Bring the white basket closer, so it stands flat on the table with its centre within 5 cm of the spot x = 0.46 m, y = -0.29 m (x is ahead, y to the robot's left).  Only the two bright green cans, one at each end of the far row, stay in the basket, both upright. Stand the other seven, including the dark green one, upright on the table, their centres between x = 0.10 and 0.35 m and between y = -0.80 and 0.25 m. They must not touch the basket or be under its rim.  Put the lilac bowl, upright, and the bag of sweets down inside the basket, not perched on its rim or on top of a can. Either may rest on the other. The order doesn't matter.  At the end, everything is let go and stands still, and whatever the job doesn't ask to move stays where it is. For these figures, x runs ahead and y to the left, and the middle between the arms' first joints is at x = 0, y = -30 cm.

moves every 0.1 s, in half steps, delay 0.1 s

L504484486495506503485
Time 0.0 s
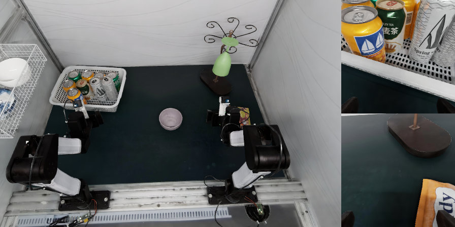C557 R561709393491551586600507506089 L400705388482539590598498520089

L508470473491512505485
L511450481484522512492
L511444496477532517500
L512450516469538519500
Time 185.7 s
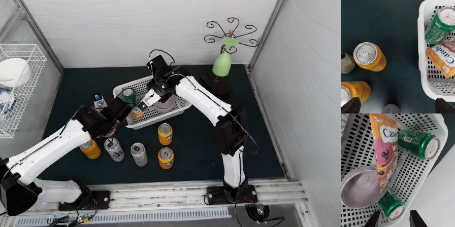C557 R482672393463581545434443549030 L437675358474575561593503537085

R510488500
R508500503
R508504503
R506504503
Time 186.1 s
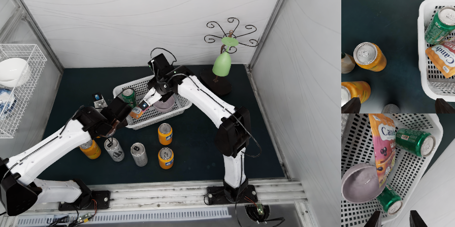C557 R483670392462580546435442548030 L437675358474575561593503537085

done
